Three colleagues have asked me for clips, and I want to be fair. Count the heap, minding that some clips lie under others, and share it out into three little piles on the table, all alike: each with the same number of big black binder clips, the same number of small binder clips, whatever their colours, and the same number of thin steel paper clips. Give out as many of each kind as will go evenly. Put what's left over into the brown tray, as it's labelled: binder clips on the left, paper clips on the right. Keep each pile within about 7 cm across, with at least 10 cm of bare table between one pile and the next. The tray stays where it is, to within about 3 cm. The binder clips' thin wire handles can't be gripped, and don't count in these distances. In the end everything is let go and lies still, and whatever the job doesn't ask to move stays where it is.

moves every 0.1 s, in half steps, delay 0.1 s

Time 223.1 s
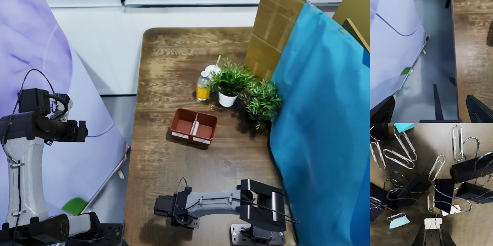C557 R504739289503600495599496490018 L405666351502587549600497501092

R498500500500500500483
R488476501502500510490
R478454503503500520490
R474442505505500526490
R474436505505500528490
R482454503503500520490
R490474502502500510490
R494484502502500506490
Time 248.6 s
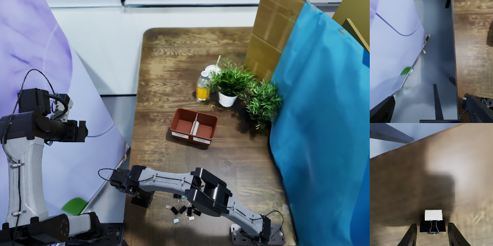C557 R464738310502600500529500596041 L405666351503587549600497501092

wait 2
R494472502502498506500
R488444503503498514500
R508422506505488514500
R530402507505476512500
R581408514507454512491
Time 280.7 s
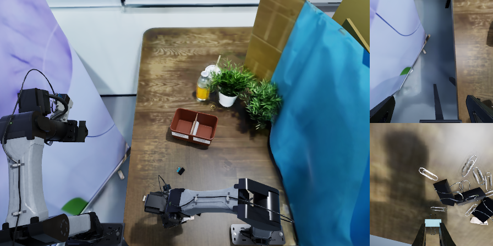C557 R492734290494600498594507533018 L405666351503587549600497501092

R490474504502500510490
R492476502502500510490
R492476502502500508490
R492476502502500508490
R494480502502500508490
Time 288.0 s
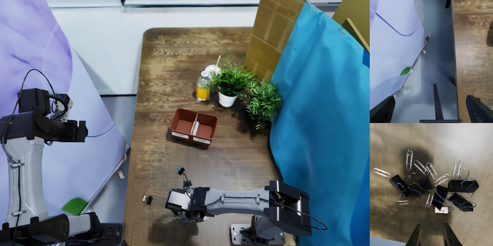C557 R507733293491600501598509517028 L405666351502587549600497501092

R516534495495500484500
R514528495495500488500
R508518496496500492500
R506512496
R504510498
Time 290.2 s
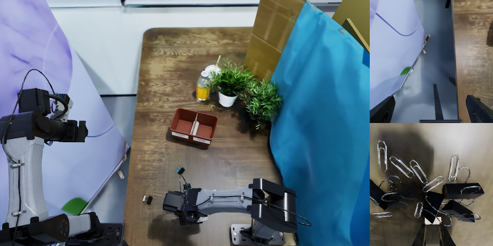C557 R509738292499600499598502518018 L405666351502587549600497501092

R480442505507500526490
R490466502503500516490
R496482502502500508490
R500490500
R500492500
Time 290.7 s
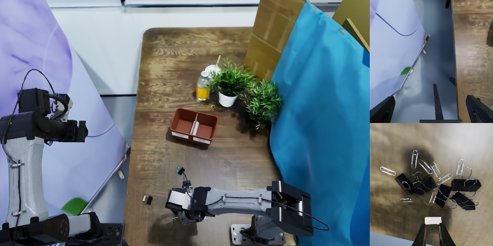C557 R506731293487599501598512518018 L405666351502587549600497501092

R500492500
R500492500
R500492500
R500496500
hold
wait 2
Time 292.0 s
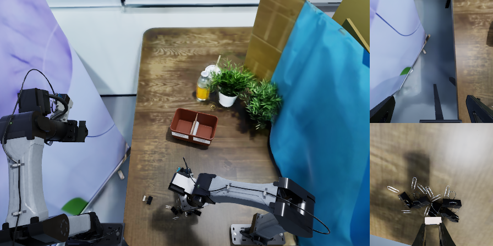C557 R507725307485599506596513525018 L405666351502587549600497501092

R506462666531450489490
R508462667531448487490
R510460667531448487490
R508460667531448487490
R508462667531448487490
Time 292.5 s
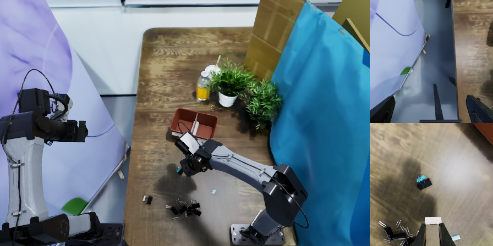C557 R509716340484597520587505548018 L405666351502587549600497501092

R504464668529448487490
R498468668529450487490
R490472668529450487490
R474480663527450487490
R460488660525452489490
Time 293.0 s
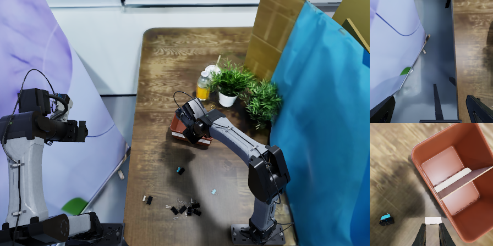C557 R509707374481592535571488569018 L405666351502587549600497501092

R443508643523454489490
R436526627520458491490
R450566586504470490490
R467598552491482488490
R487622523481490487490
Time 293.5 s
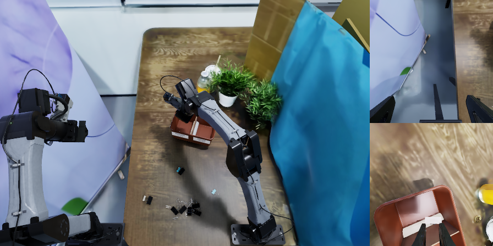C557 R499710400478588541551475582018 L405666351502587549600497501092

R495632512477496487490
R500610506480498491490
R500586508486500493490
R498550508492500498490
R498526510
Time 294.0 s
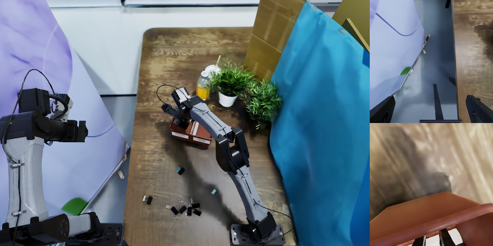C557 R499730400485594529547481586018 L405666351502587549600497501092

R498516510498500502514
R498516508498500502510
R500518508498502502508
R500520508
R500520506
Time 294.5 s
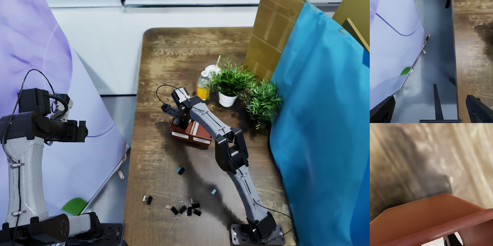C557 R499731400484594529546481587028 L405666351502587549600497501092

R500516504
R500508504
R498498504
R498496502
hold
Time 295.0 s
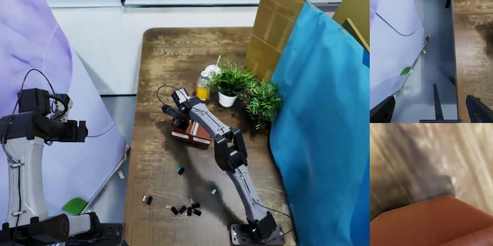C557 R499733401484595528547482587028 L405666351502587549600497501092

hold
hold
hold
R500466502506500504500
R498434504512500507500
R498390502519500511500
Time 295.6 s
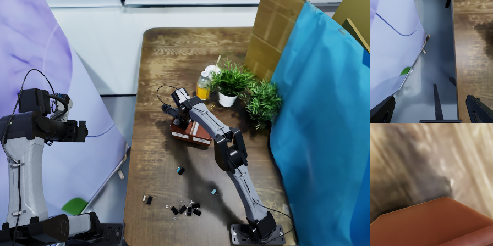C557 R498733402484594529547482586028 L405666351502587549600497501092

R500344502527500515500
R513338479525492513500
R528358453520486509500
R551414406508470496514
R564458375501456486514
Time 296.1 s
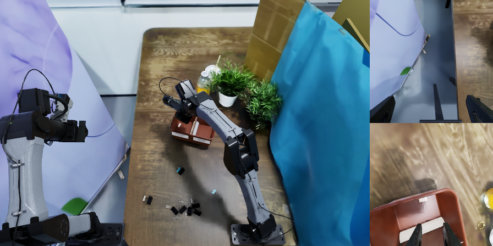C557 R500712398476589539546475585031 L405666351502587549600497501092

R550488346495444480507
R526496337497438480500
R498504334499434482500
R474510327499432482500
R462516328499432482500
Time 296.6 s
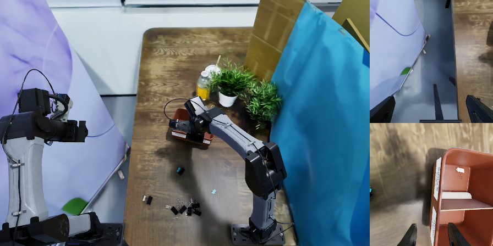C557 R509712369477594526515477596041 L405666351502587549600497501092

R462520332497434482500
R464522334497436482500
R468524334497438480500
R472526334497440478500
R476526337499442478500
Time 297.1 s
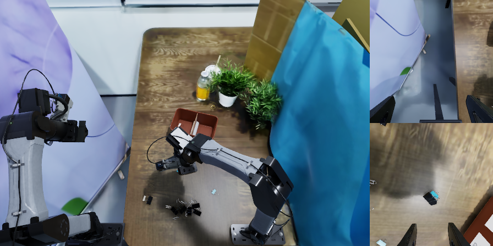C557 R498718334480597512470483594041 L405666351502587549600497501092

R480530345499444478500
R483530351499446480500
R492536383501458482500
R502550412501468482500
R515558449501482484500
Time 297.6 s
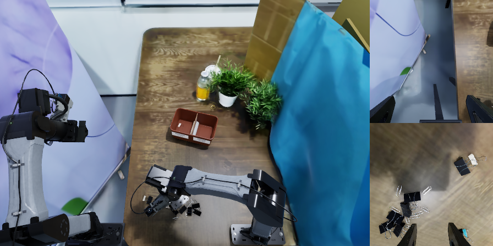C557 R490723304486599503438489578041 L405666351502587549600497501092

R517558471503490488500
R519538485502494490500
R521524489502496490500
R518516491502496492500
R518514491502496492500
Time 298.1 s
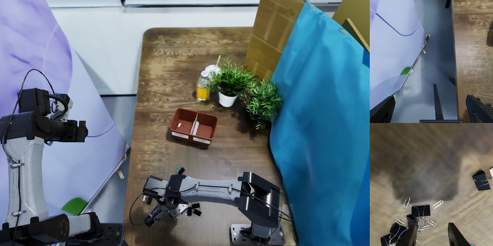C557 R490729300489599502434491574041 L405666351502587549600497501092

R518516491502496492500
R518516491502496492500
R516512495502498494500
R510506498
R504502500
hold
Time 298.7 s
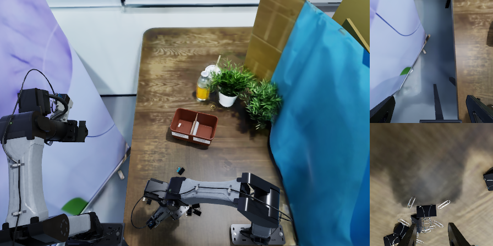C557 R492731299492600503433492574041 L405666351502587549600497501092

hold
R504516500498500494500
R510532500499500488500
R514542499499500486500
R512540499497500486500
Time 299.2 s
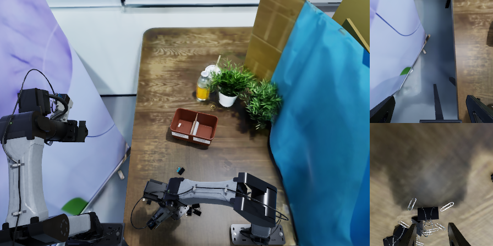C557 R493735299497600503432496574041 L405666351502587549600497501092

R510530498498500490500
R506522498498500492500
R502510500
R500504500
hold
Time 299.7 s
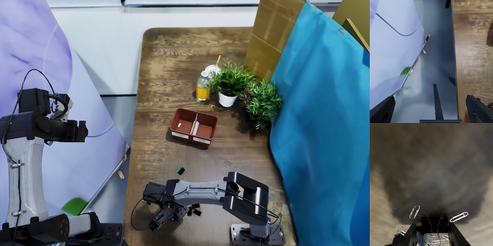C557 R495739299502600502432500574041 L405666351502587549600497501092

hold
hold
R498500500500500500460
R498500500500500500460
R498500500500500500470
R498500500500500500470
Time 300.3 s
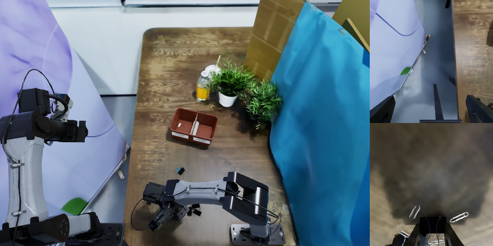C557 R495739299502600502432500574031 L405666351502587549600497501092

R498500500500500500470
R490478504502500508490
R482454505503500516490
R480442505505500520490
R476432507505500524490
R480442505505500520490
R486458503503500514490
R490470504502500510490
R490472504502500510490
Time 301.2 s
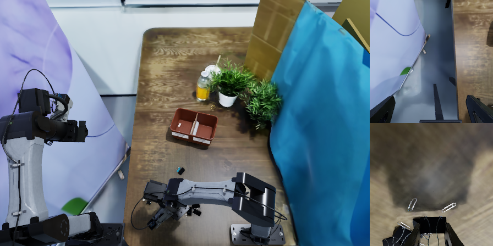C557 R493734299496600503432495573031 L405666351502587549600497501092

R490472504502500510490
R490472504502500510490
R492474504502500508490
R494482502502500506490
R496492502
R496496502
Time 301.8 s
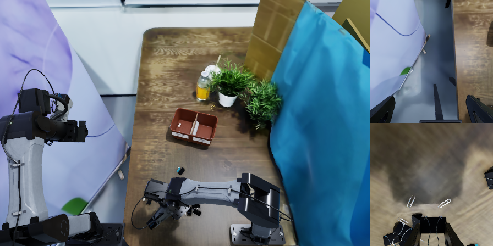C557 R492731300492600504433492573031 L405666351502587549600497501092

R496498502
R496498502
R496498502
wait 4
R482498507496528498490
R463496516494556496490
R447502523492584494490
R449520524489602487490
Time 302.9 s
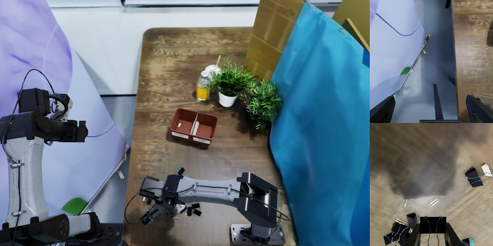C557 R487727301491599505443491582031 L405666351502587549600497501092

R451528526487612485490
R449526530489616487490
R450534532490610490490
R450544530490604490490
R469568519490574490490
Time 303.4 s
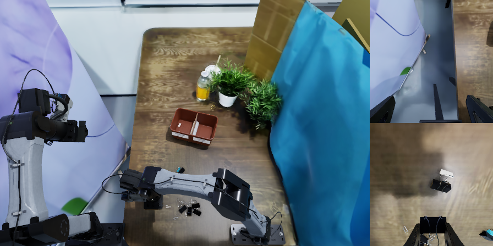C557 R473727306497600503502497600031 L405666351502587549600497501092

R487586511492546492490
R502572502494524492490
R512552499494514490490
R518542497494510490490
R518542497494506490490
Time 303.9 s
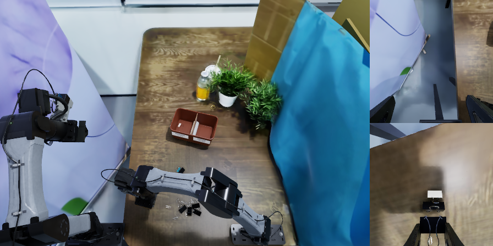C557 R468732309497600502525499597031 L405666351502587549600497501092

R518542497494506490490
R520542497495504488490
R520538497497504488514
R516528499496502492510
R510512498498502496508
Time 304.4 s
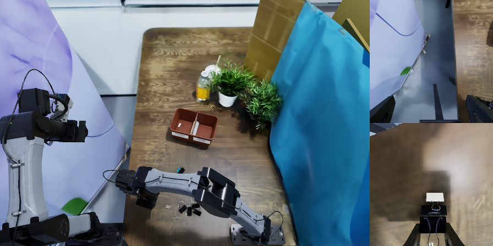C557 R470737308502600500528500596041 L405666351502587549600497501092

hold
hold
hold
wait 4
R492472502504500508500
R486444505505500516500
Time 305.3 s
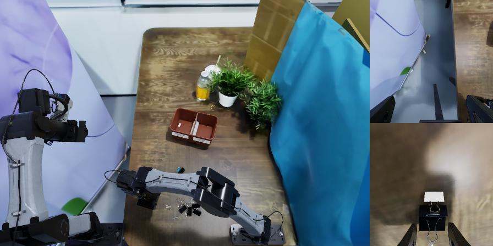C557 R470738308502600499528500596041 L405666351502587549600497501092

R500422500505510516500
R514402497503520516500
R553408487503540516500
R589428476501556516500
R611458473499568514500
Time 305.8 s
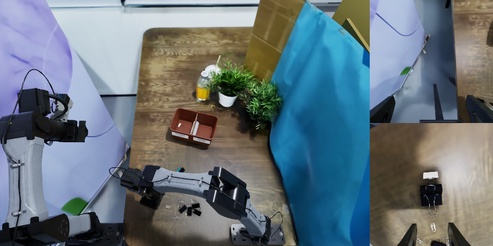C557 R476729307497600500539501592041 L405666351502587549600497501092

R611476473499572514500
R587494480500560510500
R567504485500546508500
R534510494502528508500
R520510499502516506500
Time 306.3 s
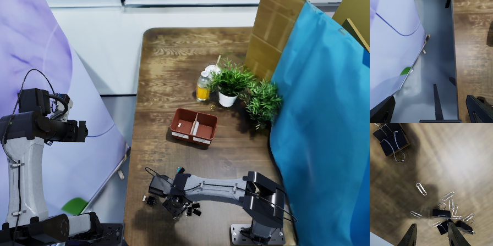C557 R496730302494600501568503573041 L405666351502587549600497501092

R504498502502508506500
R500488504504504506500
R494482506504502508500
R494482506504502506500
R494480506504502506500
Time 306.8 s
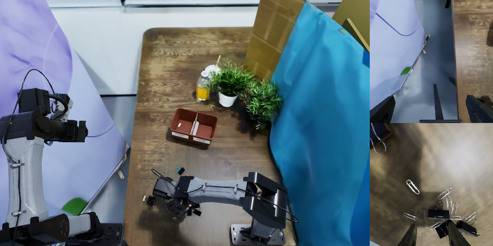C557 R498733301494600501572503570041 L405666351502587549600497501092

R494480506504500506500
R496482504504500506500
R496486504
R498492502
hold
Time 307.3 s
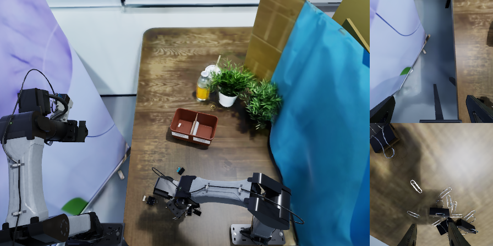C557 R497731301491600502572505569041 L405666351502587549600497501092

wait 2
R506514502500506494500
R514530503499512486500
R518542503499510482500
R522552501497508478500
R520546501497504482500
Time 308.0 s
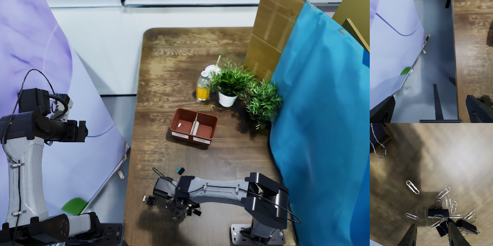C557 R498733301494600502574503567041 L405666351502587549600497501092

R516536501499502484500
R514528501499502488500
R512524501498502490500
R510520500500502490500
R510518500500500490500
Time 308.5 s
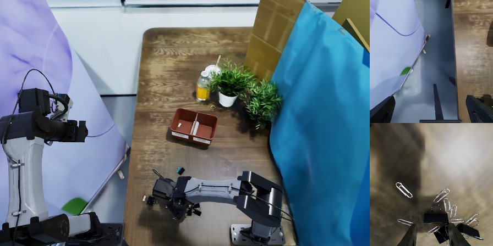C557 R499736301498600500575501566041 L405666351502587549600497501092

R510518500500500492500
R508518500500500492500
R506514500500500494500
R504510500
hold
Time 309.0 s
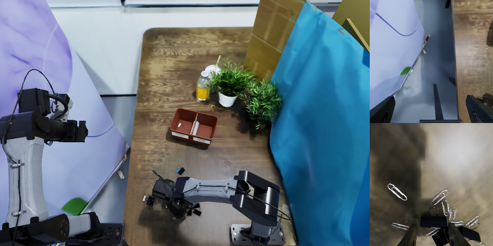C557 R500739301502600500575499566041 L405666351502587549600497501092

hold
hold
R500500500500500500460
R500500500500500500460
R500500500500500500470
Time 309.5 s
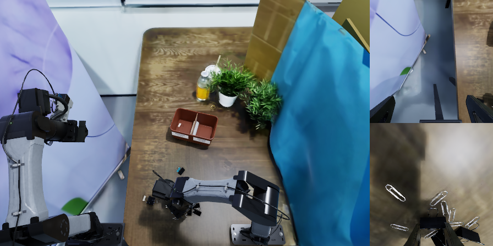C557 R501739301502600501576498565031 L405666351502587549600497501092

R500500500500500500470
R500500500500500500470
R492478502502500508490
R484456505505500516490
R480444505507500520490
R478436507507500524490
R484450505505500518490
R490468504503500512490
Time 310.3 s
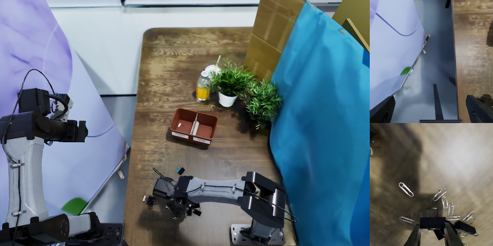C557 R499734302495600503576502565031 L405666351502587549600497501092

R494478502502500508490
R494480502502500508490
R494478502502500508490
R494478502502500508490
R496482502502500506490
R498490500
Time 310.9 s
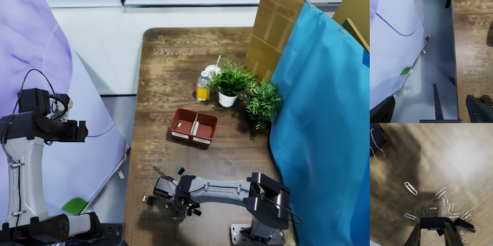C557 R498731302492600504576503565031 L405666351502587549600497501092

hold
hold
hold
R503498520500496498490
R506496540498492496490
R510494583496482494490
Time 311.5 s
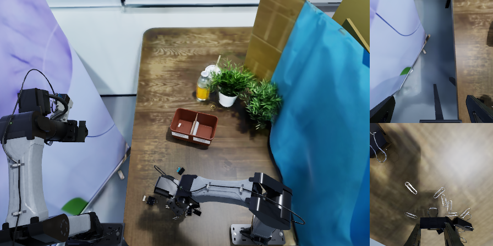C557 R499730304492600504576503565031 L405666351502587549600497501092

R505492612496474492490
R504502632494464490490
R507514637493456488490
R506528616492458490490
R503538596492462494490
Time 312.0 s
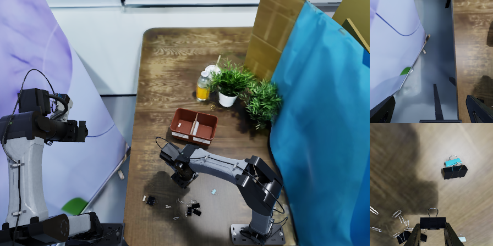C557 R503728329499600502570499571031 L405666351502587549600497501092

R497552554494472496490
R495562528494480498490
R492548510496486500490
R496536500494490498490
R502528496494494496490
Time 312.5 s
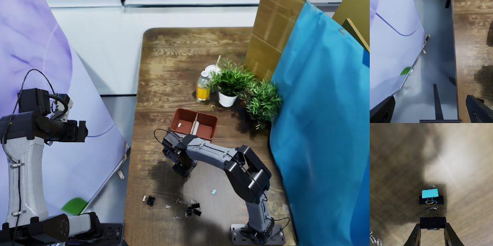C557 R503734339500600502561499579031 L405666351502587549600497501092

R502528496494496496490
R502528496494498496490
R502528496494498496490
R500522496494498498514
R500512498496498500510
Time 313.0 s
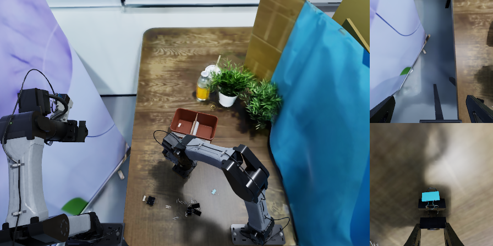C557 R504737339502600500560499580031 L405666351502587549600497501092

R498504498498498502508
hold
hold
hold
hold
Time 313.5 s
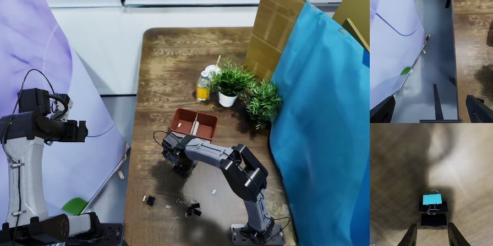C557 R503737339501600499559500581041 L405666351502587549600497501092

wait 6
R496472506506502506500
R489444511511502513500
R490422492513490513500
R491400470511480515500
R498416418509460512500
R498442372510444510500
